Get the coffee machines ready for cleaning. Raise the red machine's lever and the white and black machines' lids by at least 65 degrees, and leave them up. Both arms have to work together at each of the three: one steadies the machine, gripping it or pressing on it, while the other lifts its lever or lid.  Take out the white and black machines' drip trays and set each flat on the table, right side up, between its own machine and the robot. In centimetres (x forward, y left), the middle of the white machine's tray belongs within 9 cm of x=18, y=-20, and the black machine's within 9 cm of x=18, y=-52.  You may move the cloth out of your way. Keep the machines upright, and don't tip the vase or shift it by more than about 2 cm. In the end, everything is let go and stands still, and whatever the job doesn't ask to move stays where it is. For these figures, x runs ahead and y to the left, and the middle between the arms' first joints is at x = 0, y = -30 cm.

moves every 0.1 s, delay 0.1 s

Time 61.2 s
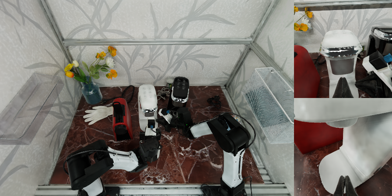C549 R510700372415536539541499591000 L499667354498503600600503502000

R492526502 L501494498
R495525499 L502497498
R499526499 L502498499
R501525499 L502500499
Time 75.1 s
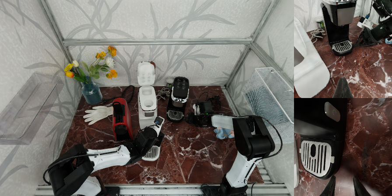C549 R560710379461580546587549489027 L515679349551540576583500444000

R495464525514499505500
R496472517511499504500
R498479510508499503500
R499484506506500502500
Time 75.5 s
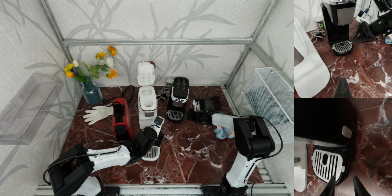C549 R559704385458574553585552494027 L515679349551540576583500444000

R500489504503500501500
R500496502
hold
R501503498
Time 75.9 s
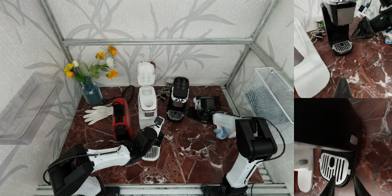C549 R558700386457570556584554497027 L515679349551540576583500444000

R501504498
R501504498
R501504498
R501504498
R500503498
R500503499
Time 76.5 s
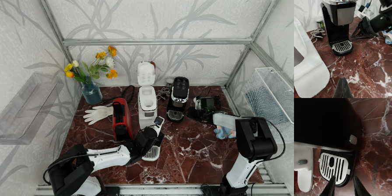C549 R558700386457571556584554497027 L515679349551540576583500444000

R500502499
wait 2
R500505502
R499509504
R499513507
R499516508500499500500
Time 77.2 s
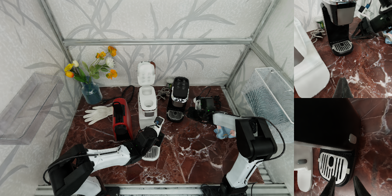C549 R558701386457571555584553496027 L515679349551540576583500444000

R498517509
R498514510
R498513511
R498512511503498500500
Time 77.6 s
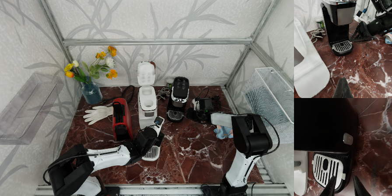C549 R558706388457573554585553495027 L515679349551540576583500444000

R499513507502498500500
R499512504
R500511501502498500500
R500512499502498500500
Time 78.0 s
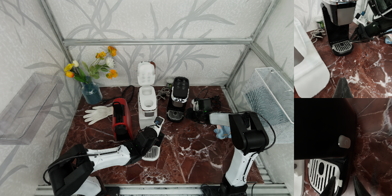C549 R558709389457572554584553495027 L515679349551540576583500444000

R500514497
R501518494
R501518493
R501516493
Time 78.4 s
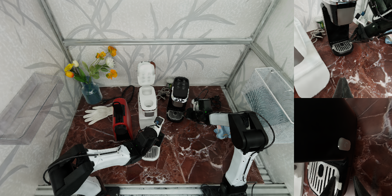C549 R558709390457571556584554497027 L515679349551540576583500444000

R500515493
R501515493
R501515493
R500515493
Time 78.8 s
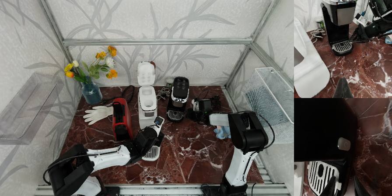C549 R558709390456570557584555497027 L515679349551540576583500444000

R501515493
R500514493497499498500
R500514493497500498500
R501514493496500498500
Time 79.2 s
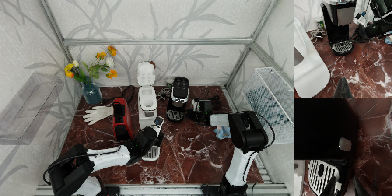C549 R558709390455568558583555500028 L515679349551540576583500444000

R502514493495501498500
R502514493495501498500
R502514493495501498500
R502514493495501498500
R502514493495501498500
R502514493495501498500
R502514490495501498500
R501514486495501498500
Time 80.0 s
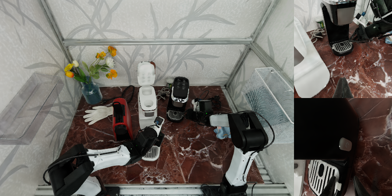C549 R558709390454567558583556501028 L515679349551540576583500444000

R500514482495501498500
R500514479494502497500
R498513475493503497500
R497513470491505497500
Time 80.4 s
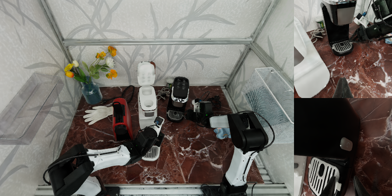C549 R558709390454564561583556504028 L515679349551540576583500444000

R496513466490509498500
R496513465490512499500
R496513466490515499500
R496513468490516499500
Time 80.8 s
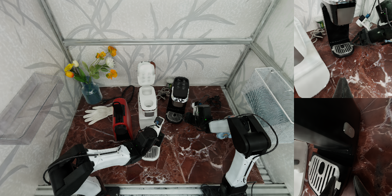C549 R556709384458564564583556499028 L515679349551540576583500444000

R499501477490513499500
R501490486491509499500
R503479492491506499500
R501468499494504499500
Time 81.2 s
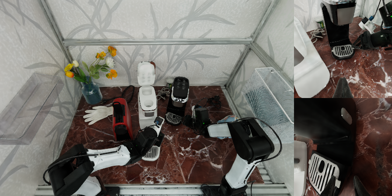C549 R555709379464568564583555488028 L515679349551540576583500444000

R499469502497503500500
R498471505
R497477503502502501500
R497479504503502501500
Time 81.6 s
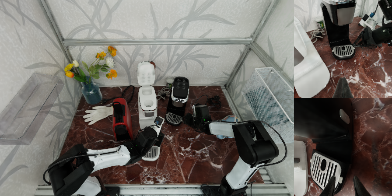C549 R556707378466573560584552483028 L515679349551540576583500444000

R497477507504502502500
R496476508505502502500
R496477509505502502500
R497483507504501502500
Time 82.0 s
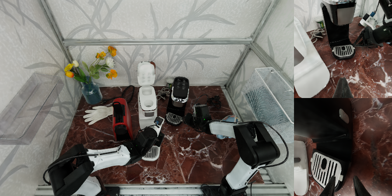C549 R555704378467573560583552483028 L515679349551540576583500444000

R499492503
hold
R501502499
hold
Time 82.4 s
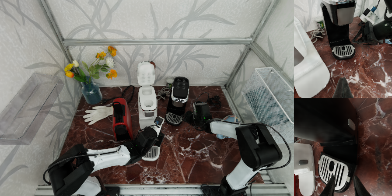C549 R555701379466571562583554483028 L515679349551540576583500444000

hold
R499501499505494497507
R498501498511488495507
R497501497515483493510
R495500496518479492507
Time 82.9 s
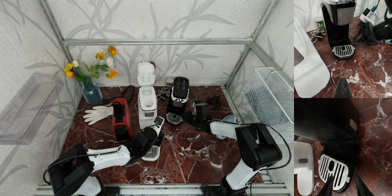C549 R554702379465569563585552489035 L515679349551540576583500444000

R493496498520478492510
R494494500522477492507
R494495499522477492510
R494496499522476492507
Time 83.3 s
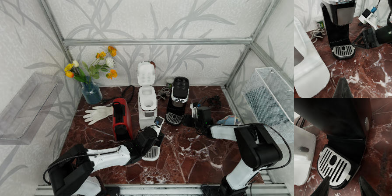C549 R553702377458562566588546513048 L515679349551540576583500444000

R494498498522476492510
R494501497521476492507
R493505494520476491510
R493505493520475491507
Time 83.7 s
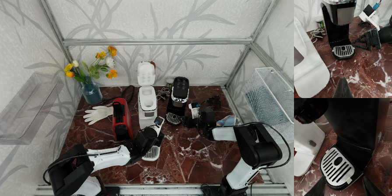C549 R552700377449552568586534539060 L515679349551540576583500444000

R493505492520475491510
R493505492520475491507
R493506491520475491510
R492506489519475492507
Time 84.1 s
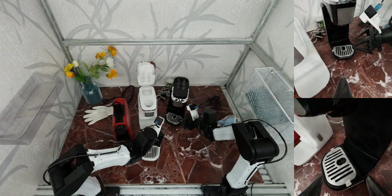C549 R551700377439545565578518561072 L515679349551540576583500444000

R493506489519475492510
R493505489519475492507
R493505490520475492510
R492503492521475492507
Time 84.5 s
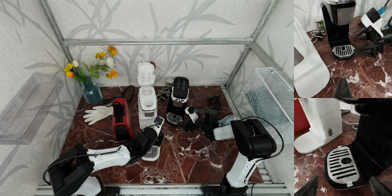C549 R550701375429540558564500577084 L515679349551540576583500444000

R493503492520475492510
R493504491520475492507
R495507490513482495500
R497510490506488497500
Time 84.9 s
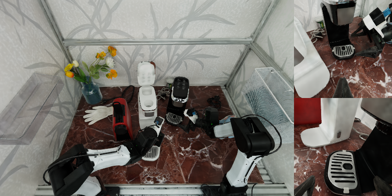C549 R548699375421535551546478586095 L515679349551540576583500444000

R498512489501492499500
R499512491499495500500
R500511493498496501500
R500511494497497501500
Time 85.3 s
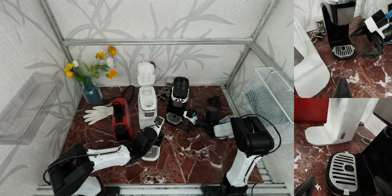C549 R548699374419535548540472587095 L515679349551540576583500444000

R500509495497497501500
R500505496
R500502498
hold
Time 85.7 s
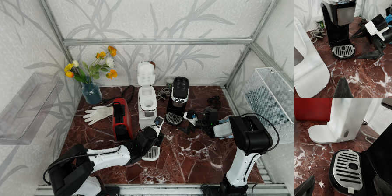C549 R548701373418535545537474589095 L515679349551540576583500444000

hold
hold
hold
hold
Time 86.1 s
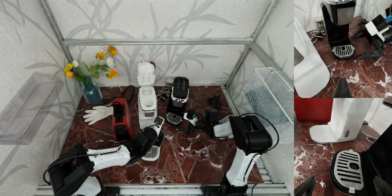C549 R548702372417535544537475589095 L515679349551540576583500444000

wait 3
R495502505499501497500
R489503510499501495500
R484505514499502492500
R481507514498502490500
R486509507497502492500
